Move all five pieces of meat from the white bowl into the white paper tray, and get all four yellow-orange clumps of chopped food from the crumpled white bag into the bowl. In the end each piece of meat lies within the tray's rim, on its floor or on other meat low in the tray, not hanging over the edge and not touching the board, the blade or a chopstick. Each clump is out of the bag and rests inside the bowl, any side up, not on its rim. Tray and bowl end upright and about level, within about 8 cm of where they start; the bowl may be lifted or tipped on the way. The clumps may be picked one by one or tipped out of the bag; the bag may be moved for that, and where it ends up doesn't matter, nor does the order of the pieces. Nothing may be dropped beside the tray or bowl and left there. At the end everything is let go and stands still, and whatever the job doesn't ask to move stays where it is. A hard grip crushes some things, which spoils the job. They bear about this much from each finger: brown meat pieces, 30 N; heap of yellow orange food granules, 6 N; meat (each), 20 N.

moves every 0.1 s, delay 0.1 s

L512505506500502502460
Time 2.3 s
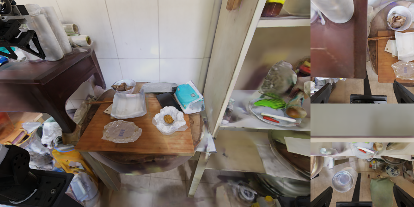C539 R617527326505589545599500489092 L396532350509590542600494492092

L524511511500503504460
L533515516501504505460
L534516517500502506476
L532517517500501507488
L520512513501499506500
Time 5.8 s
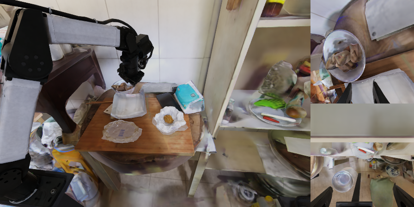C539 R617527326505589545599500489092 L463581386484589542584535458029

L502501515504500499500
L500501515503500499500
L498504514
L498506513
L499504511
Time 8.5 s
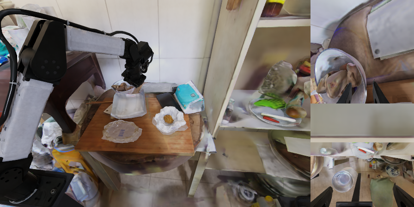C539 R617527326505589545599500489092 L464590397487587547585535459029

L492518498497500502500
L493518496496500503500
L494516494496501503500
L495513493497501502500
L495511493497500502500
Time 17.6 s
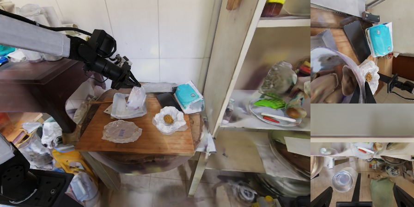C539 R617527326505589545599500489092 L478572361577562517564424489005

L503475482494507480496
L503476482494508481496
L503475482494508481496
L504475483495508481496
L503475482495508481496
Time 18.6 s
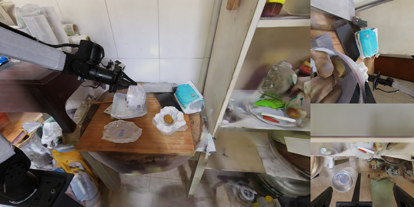C539 R617527326505589545599500489092 L475571363590540516541409495005

L501476480492510481496
L500477480491510481496
L499477480491511480496
L499478479490511480496
L500485478489511485496
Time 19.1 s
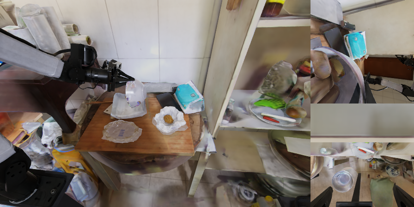C539 R617527326505589545599500489092 L473565364596522517523403494005

L502494477488512491496
L503497478490511495496
L503497480493510496496
L503497482495510496496
L503496483496509496496
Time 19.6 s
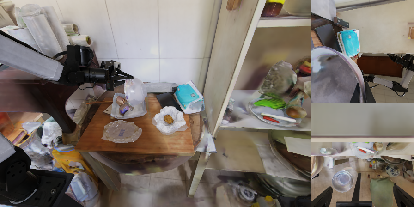C539 R617527326505589545599500489092 L473563363598516515517401499005

L502497484496509496496
L502497487497507497496
L502497490499506498496
L501497494500503498496
L501498497
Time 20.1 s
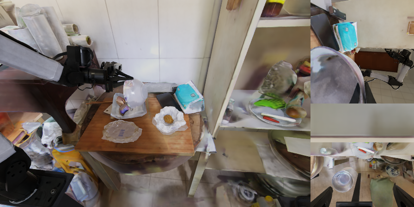C539 R617527326505589545599500489092 L474562359599514507513401502005

hold
hold
hold
hold
L506487501502500507496
L512474501504500513496
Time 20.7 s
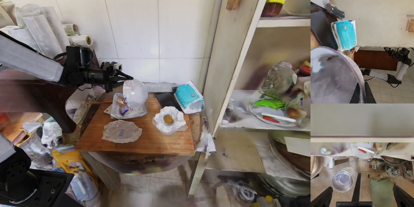C539 R617527326505589545599500489092 L474563358599515506514401506005

L516450509515501517496
L522426517528503517496
L518434522531505518496
L513454524529505520496
L505477530526505522496
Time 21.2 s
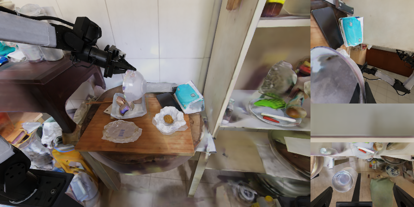C539 R617527326505589545599500489092 L477551359591540503540409506005

L501494536523505524496
L497502538521505525496
L496501538521506525496
L495499537521507525496
L494501536521507525496
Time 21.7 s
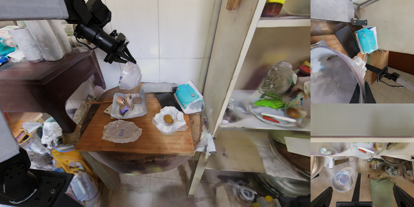C539 R617527326505589545599500489092 L475550370575566505566426490005

L492504537520507526496
L489507536518506527496
L489511534518506527496
L490514531518506528496
L490519528517506528496
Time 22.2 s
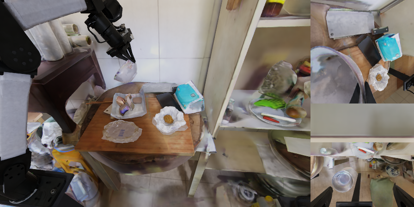C539 R617527326505589545599500489092 L471554382552585512584452475005

L489522527517506528496
L486527525517505529496
L485529523517505530496
L485532521517504531496
L482540517514504533496
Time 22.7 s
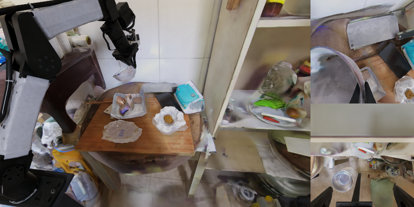C539 R617527326505589545599500489092 L469563391527593525591483463005

L480544516513503534496
L479544516514503534496
L478541514513502531496
L478536512511502528496
L481522508508501522496
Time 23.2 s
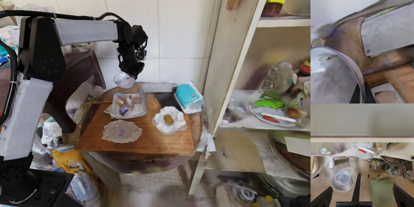C539 R617527326505589545599500489092 L466580397501593538590515459005

L484518507506501517496
L488516506506501513496
L490517505505501512496
L490513501503501511496
L491510502503500511496
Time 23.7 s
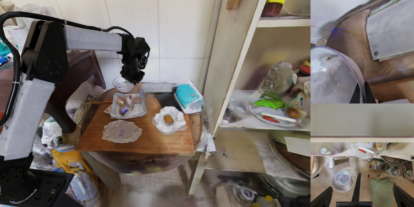C539 R617527326505589545599500489092 L463589398493591541587525459005

L492509502504500510496
L492510502504500510496
L492511501503501510496
L493510501503501510496
L494510501503501510496
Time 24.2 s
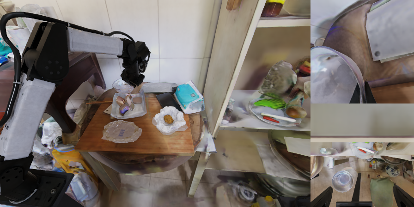C539 R617527326505589545599500489092 L463592398492590542587527459005

L493510501503500510496
L493508501503500510496
L494504501503500509496
L494503501503500509496
L494503501503500509496
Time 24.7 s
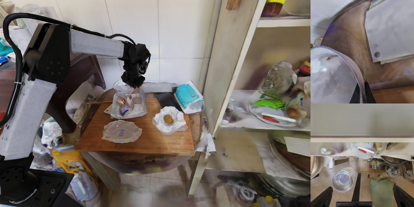C539 R617527326505589545599500489092 L463594399492590542587527459005

L494503501503500509496
L494503501503500509496
L494502501503500508496
L494501501502500506496
L494500501502500504528
L496499501501500502528
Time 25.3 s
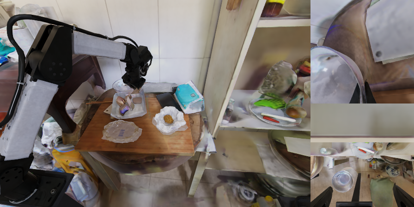C539 R617527326505589545599500489092 L462595399486589544584534459010

L498500500500500501518
hold
L501501498
L502501498
L502501498
L502501498
L501501498
L501501498
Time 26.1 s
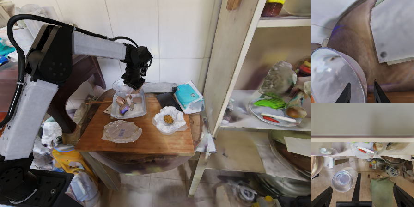C539 R617527326505589545599500489092 L461594399484587546584537459032

hold
hold
hold
hold
hold
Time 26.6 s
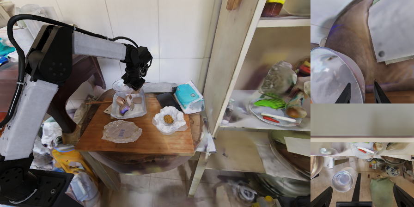C539 R617527326505589545599500489092 L461595399485588545584536459032

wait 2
L502485500
L504472499
L511451502503500498500
L520434507506500495500
L524428499507499494500
L526432491507499493500
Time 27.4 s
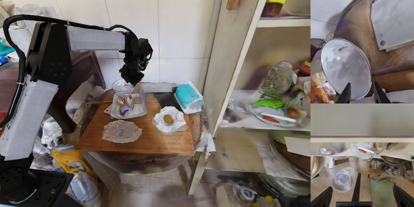C539 R617527326505589545599500489092 L461583395481590540582537456032

L524453479503498488500
L522466473500496481500
L518476465496495478500
L517478460495495476500
L518483464496496479500
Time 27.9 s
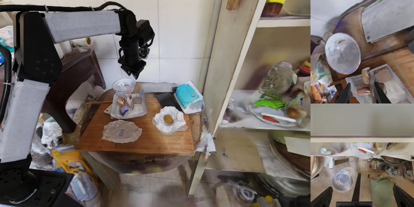C539 R617527326505589545599500489092 L467570385493593537587524457032

L518488461495497479500
L518491459494497479500
L516491463494497482500
L517489462495497481500
L518491461495496481500
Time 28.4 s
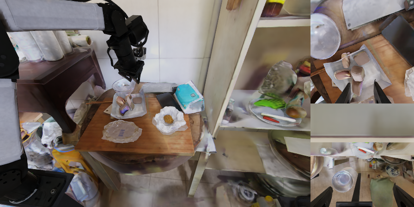C539 R617527326505589545599500489092 L471569369512595530591501460032

L516492459494497482500
L518493459494497482500
L518495458494497482500
L518497455494497483500
L513495469495497487500
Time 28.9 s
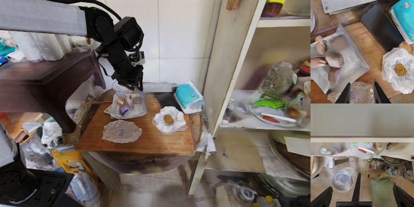C539 R617527326505589545599500489092 L476570353530592524591480463032

L515499471495496486500
L517503473495496484500
L515506471494497486500
L515508480495498491500
L515509491497498494500
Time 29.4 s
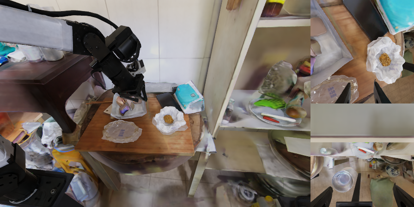C539 R617527326505589545599500489092 L481574341544588520587464467032

L514510496498499496500
L512513498
L510515498
L509516498
L509514498
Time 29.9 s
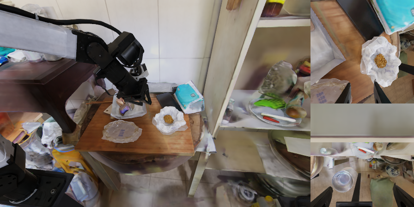C539 R617527326505589545599500489092 L485577340547586520586460468032

L509513499
L509513499
L508513499
L506510499
L504508499
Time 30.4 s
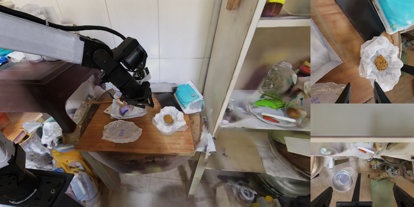C539 R617527326505589545599500489092 L487580340547586519586460468032

L504506499
L504505499
L505505499
L505505499
L503504499
L502503500
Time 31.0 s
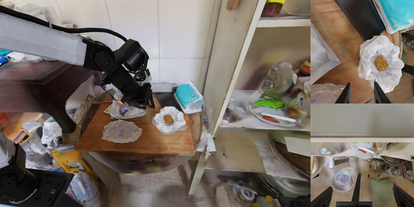C539 R617527326505589545599500489092 L488582339547586519586460469032

hold
hold
hold
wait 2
L505506502
L509513503
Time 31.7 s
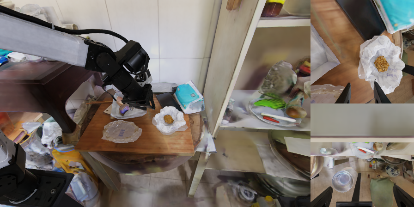C539 R617527326505589545599500489092 L488582339547586519586460469032

L511519502
L509518502
L507515502
L503509502
L502507502
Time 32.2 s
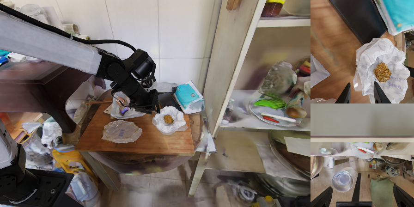C539 R617527326505589545599500489092 L493589340548586518586459468032

L503506502
L504507502
L504508502
L504507503
L504506503
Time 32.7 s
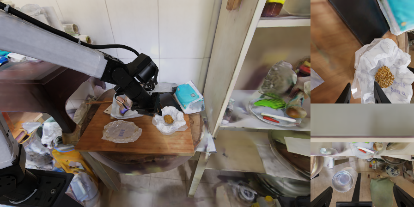C539 R617527326505589545599500489092 L494592340547586517586459469032

L503503503
L502500502
L501498502
L501498503
L501498503
L501498503
L501498503
L501498503
L501498503501499500468
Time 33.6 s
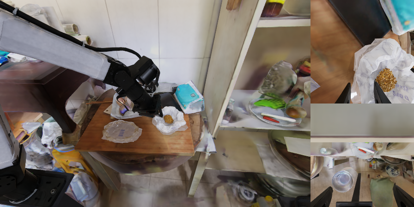C539 R617527326505589545599500489092 L495594340547586517586459469032

L501498503501499500468
L501498502501500500490
L501498502501500499495
L502498502501500499495
L501498501501500500495
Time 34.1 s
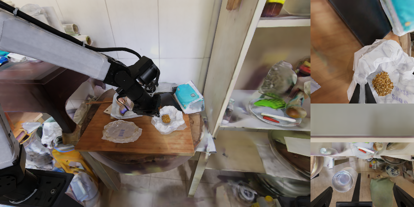C539 R617527326505589545599500489092 L495594341547586518586460469005

hold
L501498500
hold
L501498500
L501498500
L501498500
hold
L500489500
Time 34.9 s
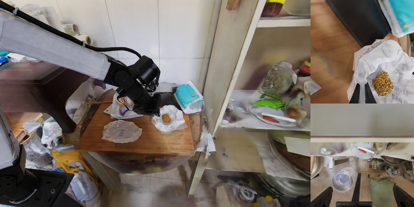C539 R617527326505589545599500489092 L495593341547586519586460469005

L500479500
L500465503
L499453506502500497495
L492443515503501496495
L486435523504501495495
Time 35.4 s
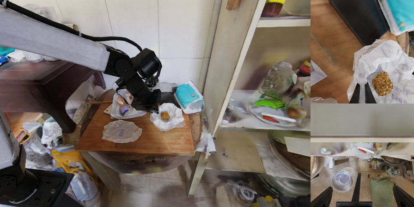C539 R617527326505589545599500489092 L494587340542589516588463470005

L481443532505503496495
L477456536505505498495
L478469532504507500495
L477475530504509500495
L478480530504509501495
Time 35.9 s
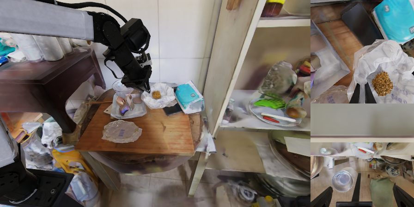C539 R617527326505589545599500489092 L486570352541589519588466467005

L478486529502509502495
L485493520501507501495
L488495517501507500495
L489495514500506500495
L489494515500505500495
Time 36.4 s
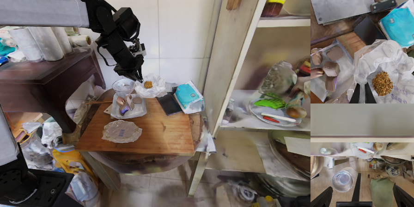C539 R617527326505589545599500489092 L479565362540590519587470460005

L490495514500504500495
L491497511500504500495
L492497510500503499495
L492498509
L492497509499502499495
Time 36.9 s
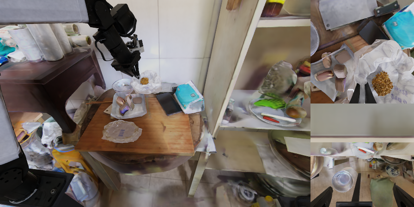C539 R617527326505589545599500489092 L476563366538590519586473457005

L493498509
L494498508499502499495
L495499505
L496500503
L497500503
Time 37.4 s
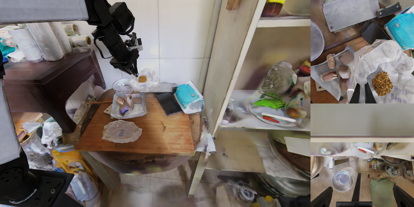C539 R617527326505589545599500489092 L474562368538591519586474456005

L497500503
L497500503
L497501502
L498501502
hold
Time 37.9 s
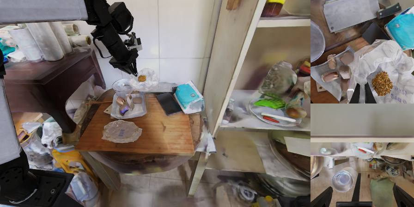C539 R617527326505589545599500489092 L473562369538591518585473456005

hold
hold
hold
hold
hold
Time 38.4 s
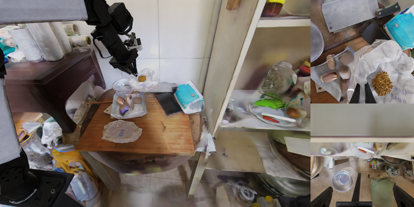C539 R617527326505589545599500489092 L474562369539590517585472455005

L491499510502501503495
L482498521504502506495
L474497531507504508495
L471497536509505510495
L469497536509506511495
L477498526508505510495
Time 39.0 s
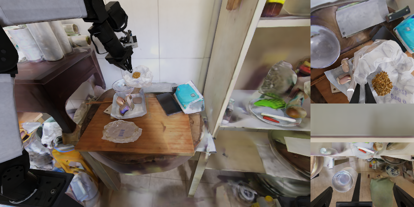C539 R617527326505589545599500489092 L466561379535592520585478452005

L477498526508505510495
L475498529508505511495
L470497535509505512495
L474499528507504511495
L474499527507504511495
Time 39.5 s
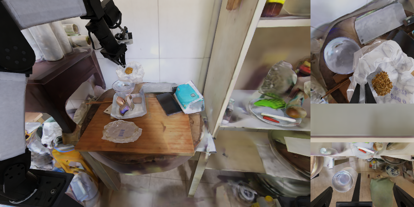C539 R617527326505589545599500489092 L456560391527593526584491446005

L475498529508505512495
L470497534509505513495
L474499527507504511495
L473499527507504512495
L473498529507505513495
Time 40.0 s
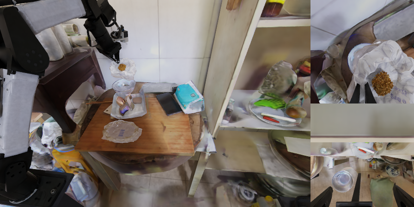C539 R617527326505589545599500489092 L447559403518593533581505441005

L470498535509505514495
L475500527507504512495
L477500524509505516495
L479498524512506519495
L483496521516505521495
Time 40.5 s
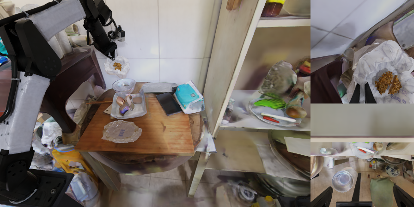C539 R617527326505589545599500489092 L439558415509590542575521438005

L484502510515503524495
L489495496515502525495
L495482489519502524495
L504477484520503524495
L506481481519503524495
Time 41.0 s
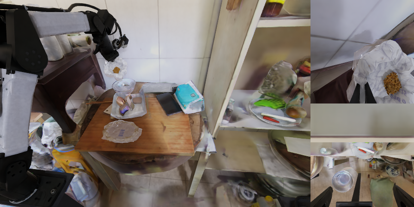C539 R617527326505589545599500489092 L436562422492578562563552442005

L504488480518501525495
L502492479517500525495
L500495478515499523495
L499494478515497522495
L499493478515496520495
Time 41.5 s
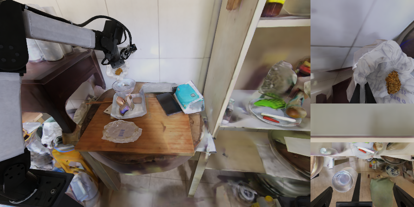C539 R617527326505589545599500489092 L441561419480556580543579456005

L501494477514496519495
L502494476513496519495
L502493475513496518495
L502495475512496518495
L502499475510496518495
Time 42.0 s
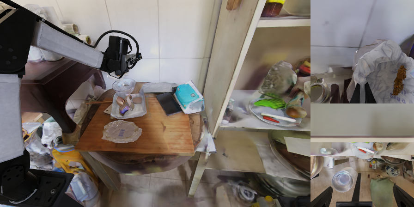C539 R617527326505589545599500489092 L445561415472531591528593477005

L503504476508496519495
L503511478506495519495
L502519481501496517495
L502521482498496516495
L502515483500497514495
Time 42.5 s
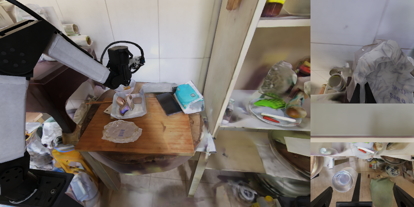C539 R617527326505589545599500489092 L447557411467509594514599495005

L505511483502497512495
L506513483501497513495
L506515484500498513495
L503516486498498511495
L502515488496498508495
